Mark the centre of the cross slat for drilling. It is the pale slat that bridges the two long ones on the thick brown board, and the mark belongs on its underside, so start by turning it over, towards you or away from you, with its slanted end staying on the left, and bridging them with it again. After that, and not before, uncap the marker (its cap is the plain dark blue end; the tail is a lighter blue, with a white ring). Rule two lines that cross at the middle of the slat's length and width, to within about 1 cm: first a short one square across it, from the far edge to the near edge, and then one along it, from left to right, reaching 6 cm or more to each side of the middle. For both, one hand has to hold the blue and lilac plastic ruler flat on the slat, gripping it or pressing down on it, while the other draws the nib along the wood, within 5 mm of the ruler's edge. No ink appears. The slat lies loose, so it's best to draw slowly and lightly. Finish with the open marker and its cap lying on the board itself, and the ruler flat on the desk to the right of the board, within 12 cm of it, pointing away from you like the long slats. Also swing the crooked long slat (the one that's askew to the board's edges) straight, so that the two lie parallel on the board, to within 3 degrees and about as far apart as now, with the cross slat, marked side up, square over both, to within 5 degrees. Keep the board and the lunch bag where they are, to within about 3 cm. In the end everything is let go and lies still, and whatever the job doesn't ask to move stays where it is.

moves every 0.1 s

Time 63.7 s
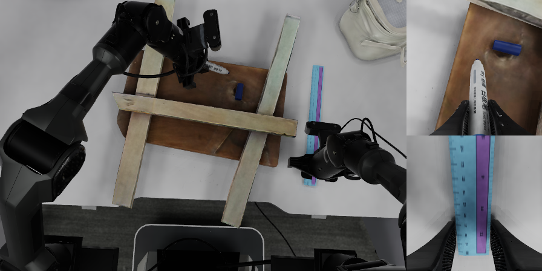C577 R566713275499600492599500488029 L504681329544590505512500401015

R499501505502502501490 L501496501
R500500504 L501496500
R500500504501503500517 L501496501
R500499504501503500517 L501496501
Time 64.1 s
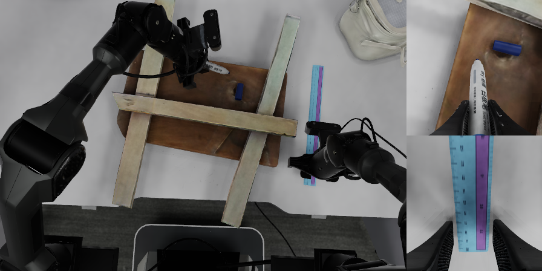C577 R566713275499600492599500487038 L504682329544589505512500401015

R499499504501502500511 L501496500
R500500500500500500500 L500500500
L500500500
hold
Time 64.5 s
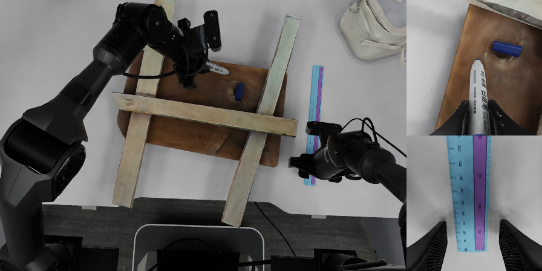C577 R567714275499600492599500487044 L504682329545589505512500401015

hold
R499500503501502500500 L500495500
R498499506502503501500 L500493500
R498484506502503501500 L500493500
R498469505502503501500 L500493500
R499461506502503501500 L500494500
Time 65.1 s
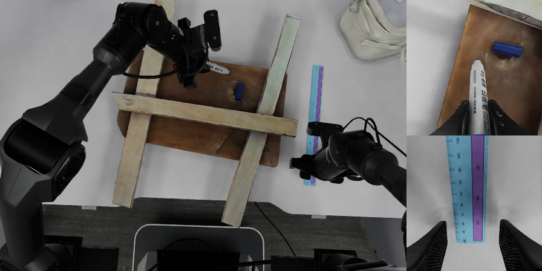C577 R567712274499600490599499487044 L504682330545589505512500401015

R498459509503503501500 L500494500
R498471509504502501500 L499495499
R497481509504503501500 L499495499
R497488509504503501500 L499496499
